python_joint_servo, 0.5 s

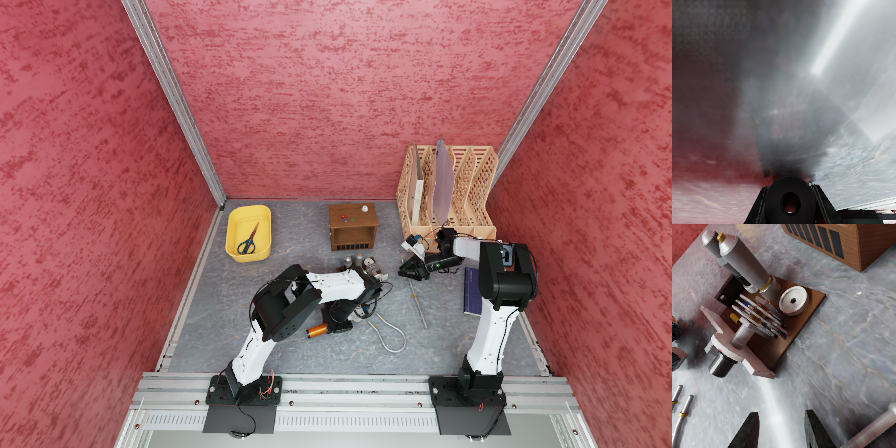R joints -2 120 71 -41 -56 -54, 364 -178 41, 3 83 -56, 79 -36 -49, 30. L joints -55 121 80 -73 -6 13, 173 84 16, -16 39 -91, -94 -35 1, 28. Camera -119 63 891, 63 -1 -77, 0 -100 1
right.servo_j([-0.029, 2.102, 1.246, -0.719, -0.974, -0.936])
right.gripper.move(0.030)
left.servo_j([-0.958, 2.109, 1.397, -1.282, -0.097, 0.235])
left.gripper.move(0.028)

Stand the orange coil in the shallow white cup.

right.servo_j([-0.029, 2.102, 1.246, -0.719, -0.972, -0.936])
left.servo_j([-0.958, 2.091, 1.403, -1.331, -0.106, 0.236])
left.gripper.move(0.022)
